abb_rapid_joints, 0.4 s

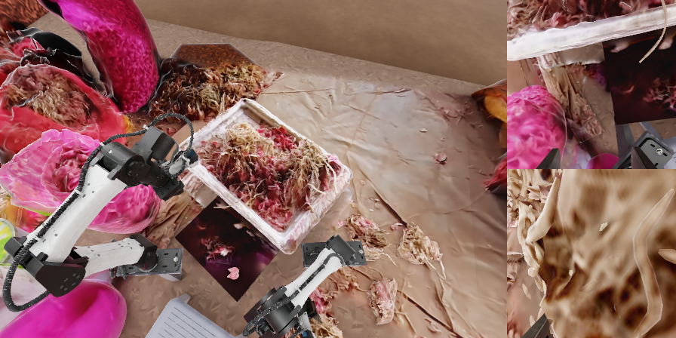R joints 127 166 48 14 -53 -74, -208 -256 114, -55 -60 -58, -40 80 -45, 58. L joints -35 65 73 -80 0 21, 178 189 565, 25 -16 -96, -81 -58 -11, 53. Camera -174 -36 1244, 50 -1 -86, -4 -100 -1
T_ROB_R: MoveAbsJ [127.0,166.4,47.8,14.0,-53.1,-74.3], vmax, fine, tool0;
T_ROB_R: g_MoveTo 57.9;
T_ROB_L: MoveAbsJ [-34.7,64.9,72.7,-80.5,-0.2,20.7], vmax, fine, tool0;
T_ROB_L: g_MoveTo 53.4;

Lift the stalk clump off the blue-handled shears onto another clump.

T_ROB_R: MoveAbsJ [125.0,157.1,38.4,11.6,-51.8,-77.5], vmax, fine, tool0;
T_ROB_R: g_MoveTo 51.6;
T_ROB_L: g_MoveTo 54.1;
